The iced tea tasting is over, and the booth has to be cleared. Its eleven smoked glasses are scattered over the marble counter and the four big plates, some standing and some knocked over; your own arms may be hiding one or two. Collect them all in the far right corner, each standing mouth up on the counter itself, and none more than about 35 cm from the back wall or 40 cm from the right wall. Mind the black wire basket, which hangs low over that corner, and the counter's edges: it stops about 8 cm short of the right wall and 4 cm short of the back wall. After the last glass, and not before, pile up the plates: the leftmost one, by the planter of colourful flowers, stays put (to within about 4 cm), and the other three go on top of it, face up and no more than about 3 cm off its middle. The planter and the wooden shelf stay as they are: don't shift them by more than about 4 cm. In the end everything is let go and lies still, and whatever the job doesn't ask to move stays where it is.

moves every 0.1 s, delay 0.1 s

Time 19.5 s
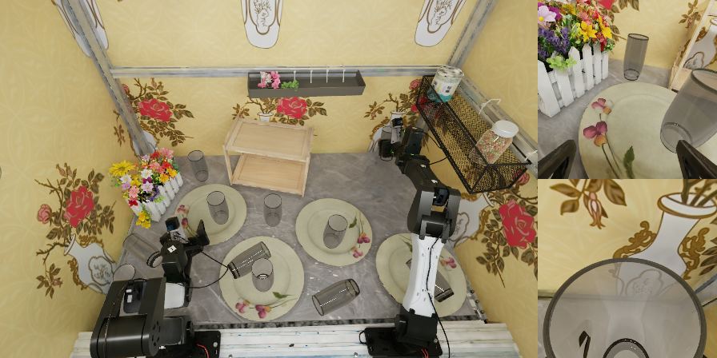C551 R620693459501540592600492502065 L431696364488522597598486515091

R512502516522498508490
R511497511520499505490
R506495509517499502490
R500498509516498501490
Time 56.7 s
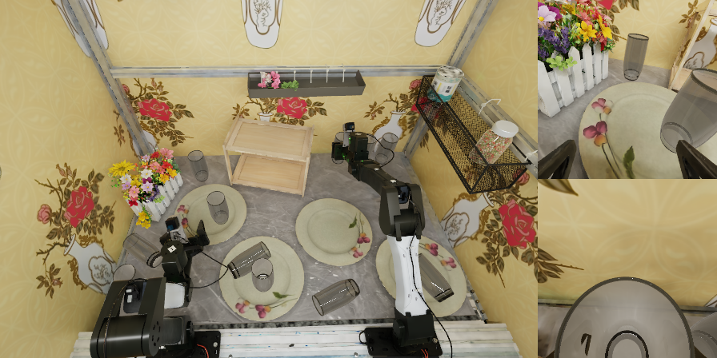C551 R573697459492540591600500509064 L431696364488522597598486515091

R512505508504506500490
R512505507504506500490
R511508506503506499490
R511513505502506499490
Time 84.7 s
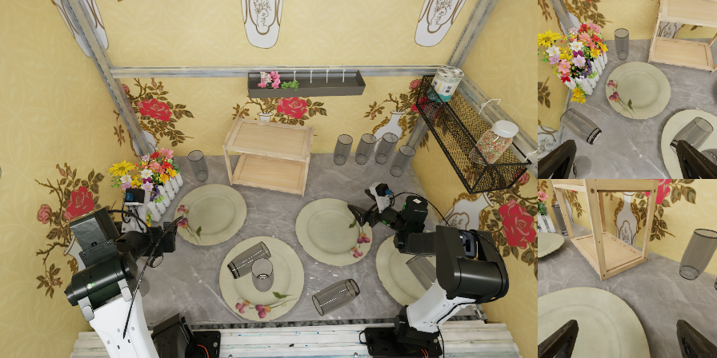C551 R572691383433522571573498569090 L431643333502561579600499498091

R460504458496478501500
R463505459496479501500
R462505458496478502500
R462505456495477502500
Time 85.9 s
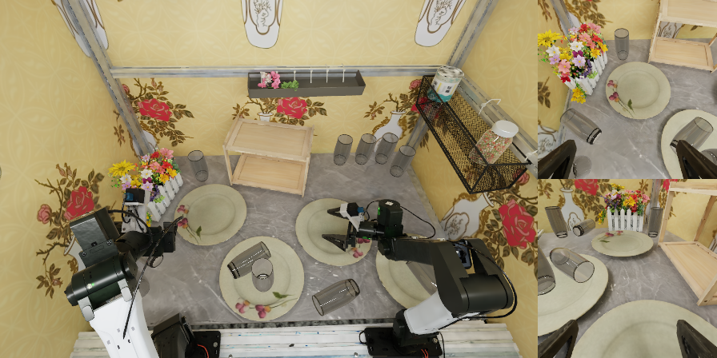C551 R542691358406521525525499597090 L431643333502561579600499498091

R470502454496478502500
R473500457496479502500
R472499457497479503500
R472498458497479503500
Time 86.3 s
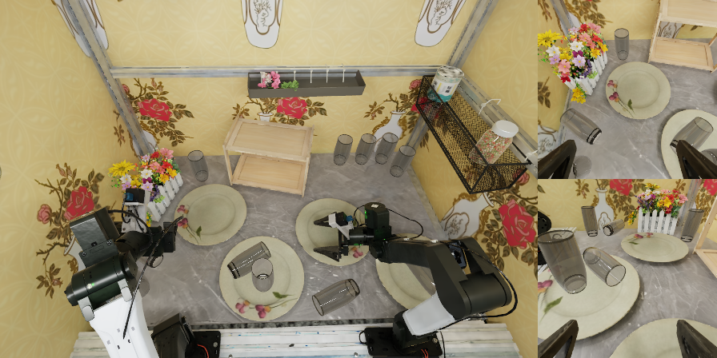C551 R533692348403521507507500600090 L431643333502561579600499498091

R474498461497480503500
R473499462497480502500
R473501464496481501500
R473503463495481501500
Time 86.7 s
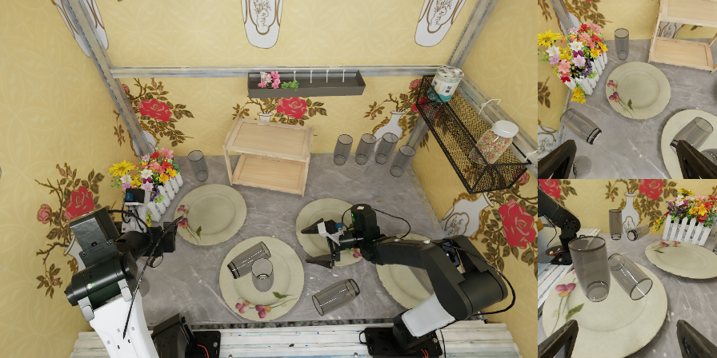C551 R523691339402520489489498599090 L431643333502561579600499498091

R479503468495485501500
R483504474495488500500
R485503478496491500500
R486502482496493500500
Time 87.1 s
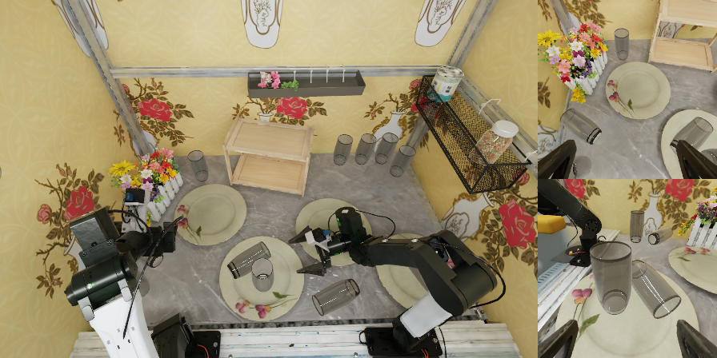C551 R515692331405519477477498597090 L431643333502561579600499498091

R490502486496495500500
R492502490496497500500
R493502491496498499500
R492503491496498499500
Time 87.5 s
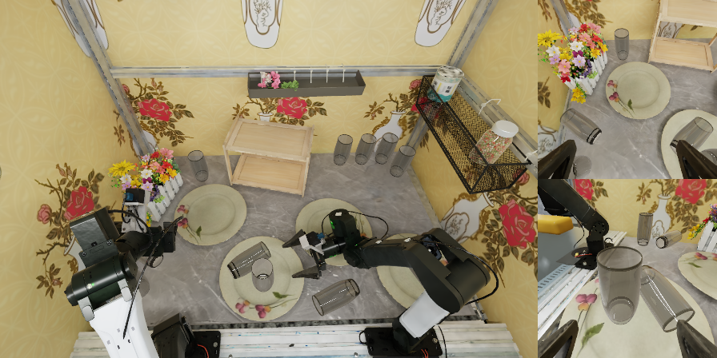C551 R512692329405518474473498596090 L431643333502561579600499498091

R492503491496498499500
R492504492496499499500
R494504493496499499500
R497503493496499499500
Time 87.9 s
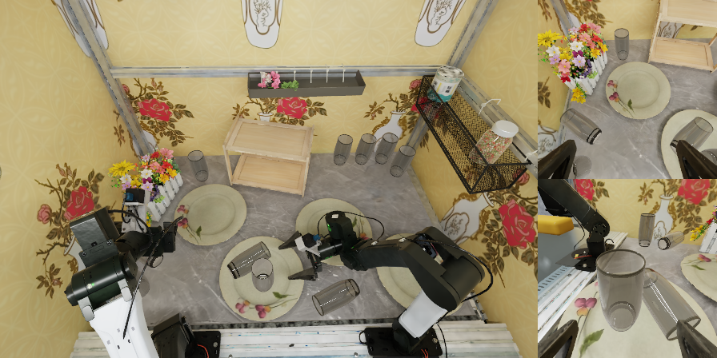C551 R509693328405518474473497596090 L431643333502561579600499498091

R500503494496499499500
R501503493496499498500
R501504493495498498500
R502504493495498498500
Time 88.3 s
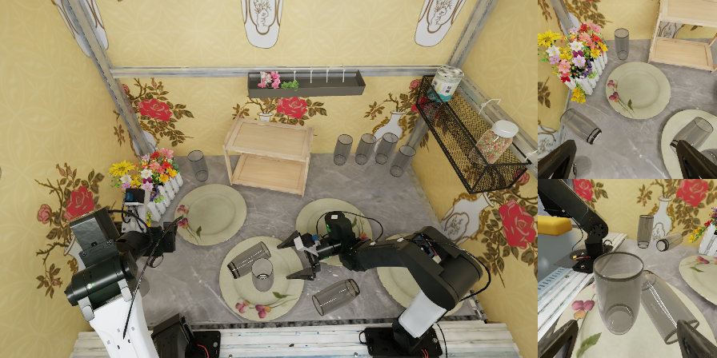C551 R508692328405518474473497596090 L431643333502561579600499498091

R502504493495498498500
R502504493496498498500
R502503494497498499500
R502502495
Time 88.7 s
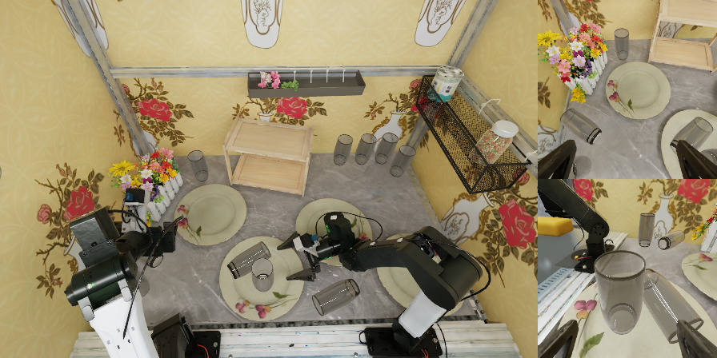C551 R509693327405518473473500596090 L431643333502561579600499498091

R502501497
R502501497
R501501498
hold
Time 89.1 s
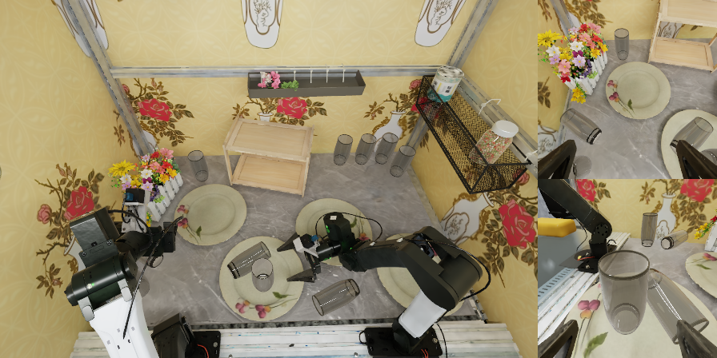C551 R509693327406518472471501596090 L431643333502561579600499498091

hold
hold
R490503497
R479506493
R470507491
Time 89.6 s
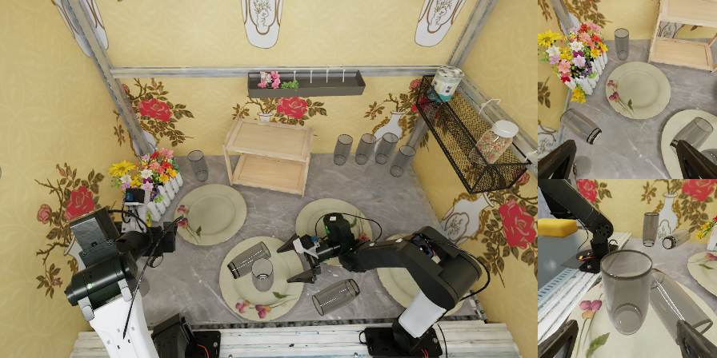C551 R507694324407518469469503595090 L431643333502561579600499498091

R469505496502503500500
R475500504503505501500
R477496509504506502500
R478494510504506503500
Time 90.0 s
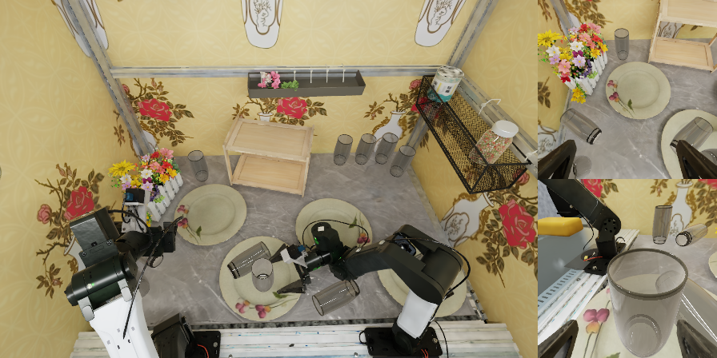C551 R500698320408520467468506595090 L431643333502561579600499498091

R478494509505505503500
R483494509504504503500
R485493509504504503500
R486494509504504503500
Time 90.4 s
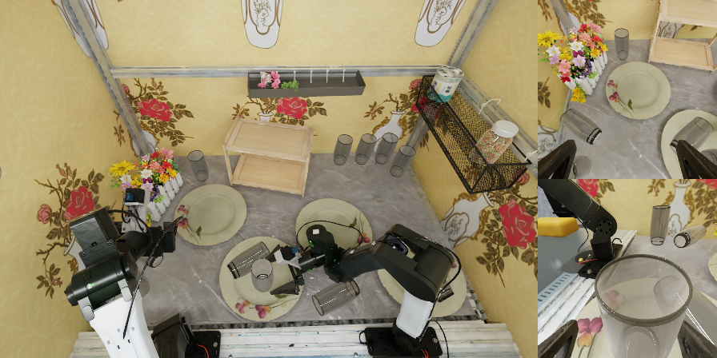C551 R496698319407519469469505595090 L431643333502561579600499498091

R485494508504503502500
R484494508504503502500
R484494507504503503500
R487496507503504502500
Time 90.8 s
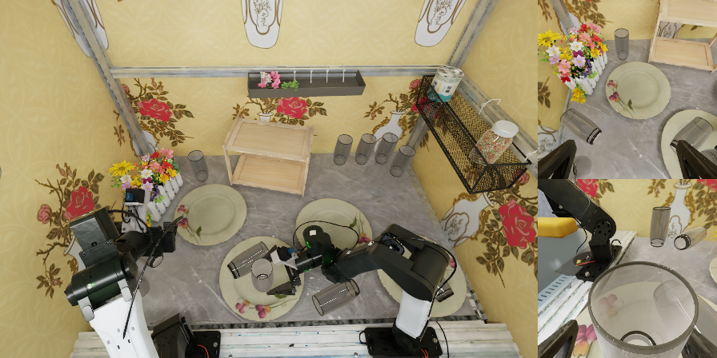C551 R493698319407519469469504595090 L431643333502561579600499498091

R490496508503504502500
R491494510503504502500
R492493510504503503500
R492493510504503503500
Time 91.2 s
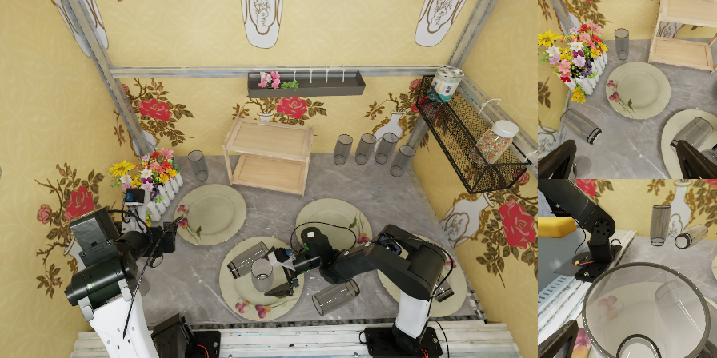C551 R493699318407520469470505595090 L431643333502561579600499498091

R493493509504503503500
R493494509504503503500
R494494507503502502500
R496496505
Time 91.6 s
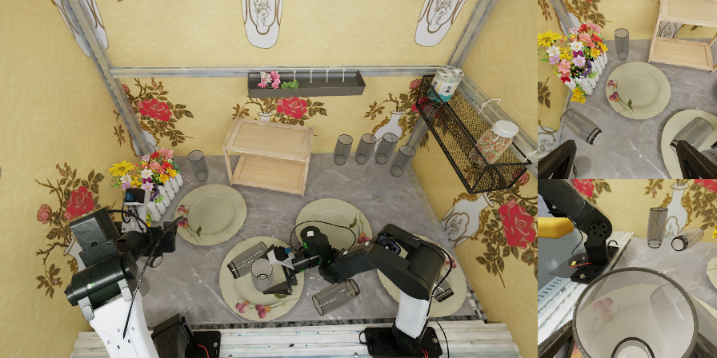C551 R491698320406519471471502596090 L431643333502561579600499498091

R498498502
hold
hold
hold
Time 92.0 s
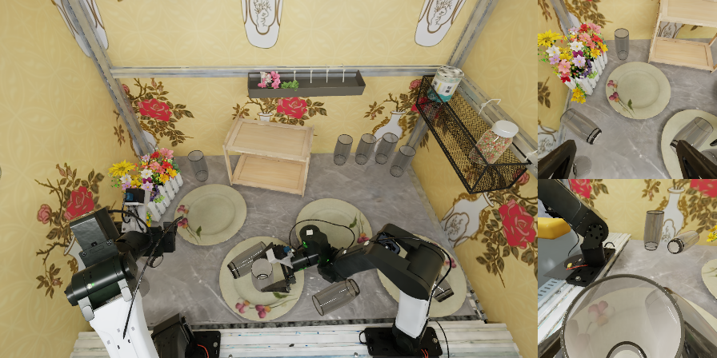C551 R491697321406519472472501596090 L431643333502561579600499498091

R501500499500500500460
R501500500500500500460
R501500499500500500460
R501500499500500500460
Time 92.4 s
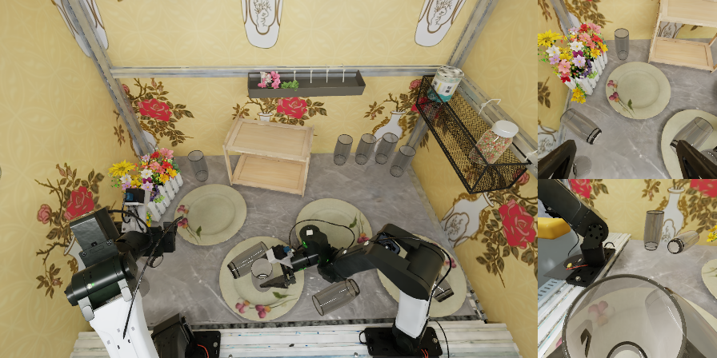C551 R491697321406519472472501596064 L431643333502561579600499498091

R501500499500500500460
R501500499500500500460
R501489499
R501477500
R505471500499501500490
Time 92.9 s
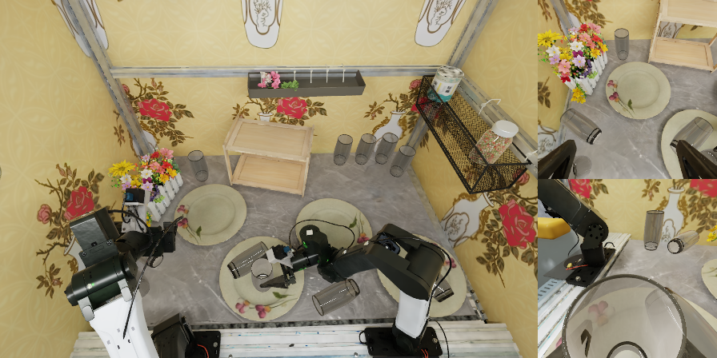C551 R491697321406520472472503596064 L431643333502561579600499498091

R507465501500502501490
R505469503501502502490
R503478502
R501487502
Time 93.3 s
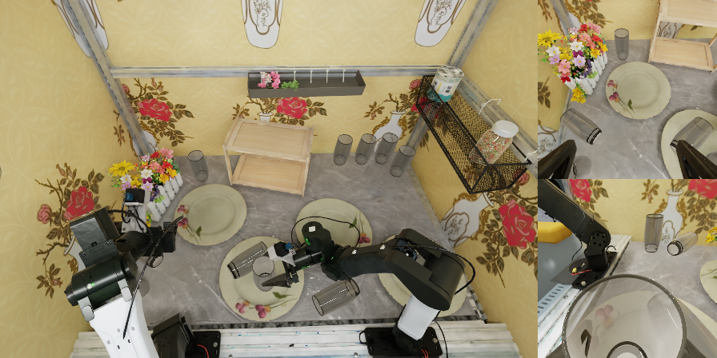C551 R492691320406521473473504596064 L431643333502561579600499498091

R500488503
R500486503502500504490
R500485503503500504490
R499485503503500504490
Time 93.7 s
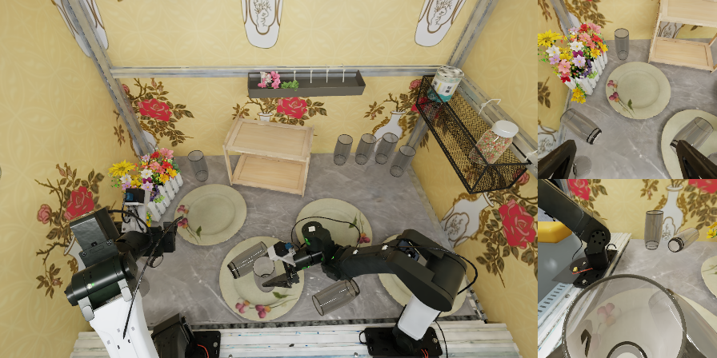C551 R493692320406522473474506596064 L431643333502561579600499498091

R499486503503499504490
R499489502502499503490
R499493501501499503490
R499495499
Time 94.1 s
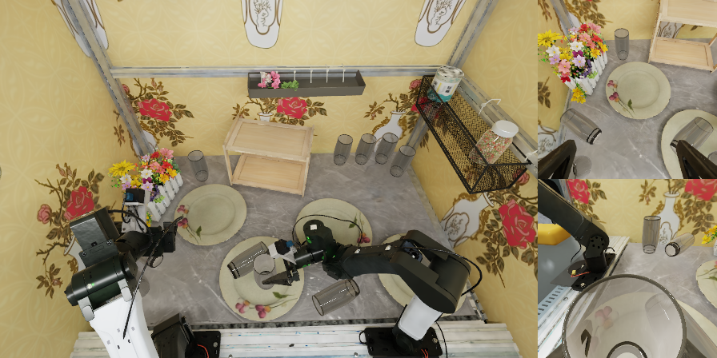C551 R493689321406520474474504597064 L431643333502561579600499498091

R499497499
R499498499
hold
hold
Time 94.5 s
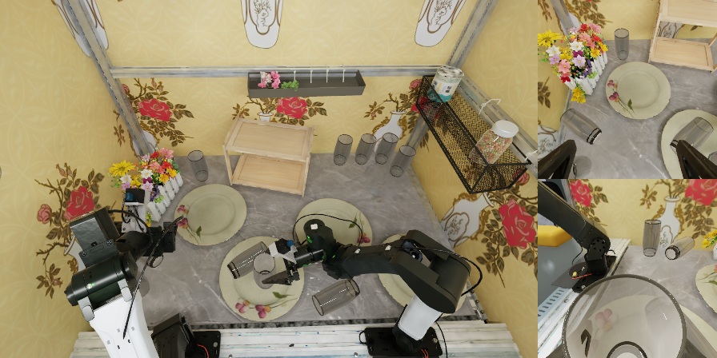C551 R492688320406519473473503596064 L431643333502561579600499498091

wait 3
R500502500
R500502500
R511500511498505498490
R521498522497511497490
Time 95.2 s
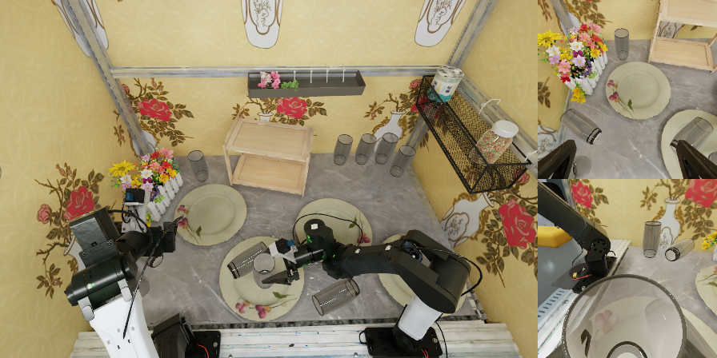C551 R493688321405518473473503596064 L431643333502561579600499498091

R531497530495515497490
R525499520495512497490
R525505518494512496490
R526509522493513494490
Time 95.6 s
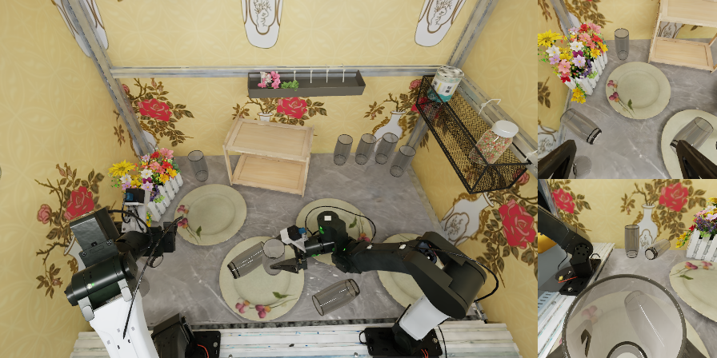C551 R500684331402517486486503599064 L431643333502561579600499498091

R532509527492516494490
R525507522494513495490
R523508521494513496490
R524510524494514495490
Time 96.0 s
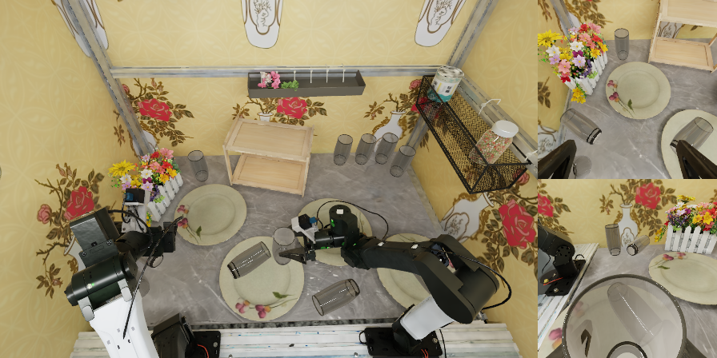C551 R507683340402518498499506600064 L431643333502561579600499498091

R529510530493516495490
R524509524494514496490
R523509523495513497490
R523508525495514497490
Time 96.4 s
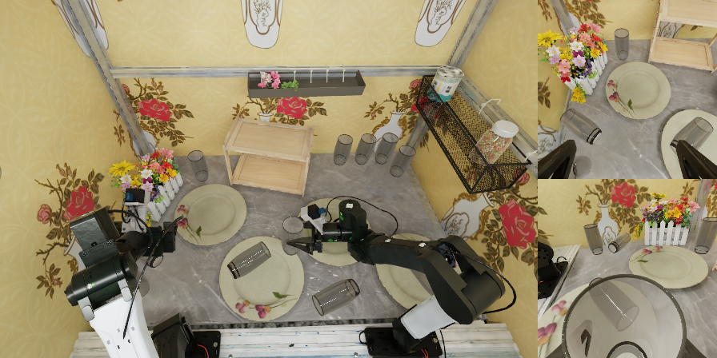C551 R514683349403520510513510599064 L431643333502561579600499498091

R528507530495516497490
R523507524496513497490
R522506525497513497490
R523504527497514497490
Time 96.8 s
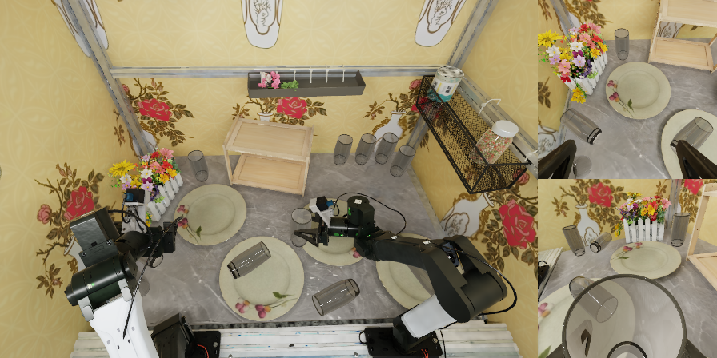C551 R521684357405521522525512596064 L431643333502561579600499498091

R527503534497516498490
R521502528498514498490
R521503529498513498490
R523505530497514498490
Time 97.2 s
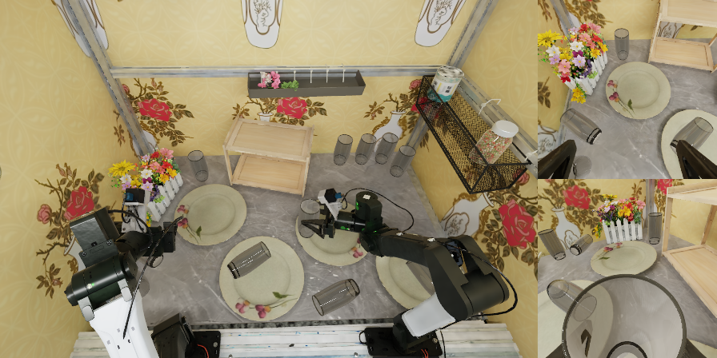C551 R528683365409522534537512592064 L431643333502561579600499498091

R529506536497516497490
R524508529497514497490
R524510528496513497490
R525511529496514497490
